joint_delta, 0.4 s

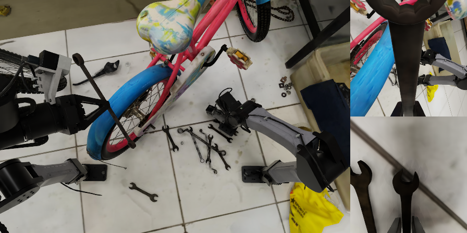R joints 37 96 53 -48 1 -20, 209 -228 15, -1 -1 -100, 83 -55 -1, 14. L joints -47 86 144 -94 10 -53, 172 162 477, 41 -69 -60, -16 -70 70, 13. Camera 64 10 881, 21 -1 -98, 1 -100 1

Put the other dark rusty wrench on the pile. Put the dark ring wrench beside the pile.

R500500500500501500486 L360498430552399395487
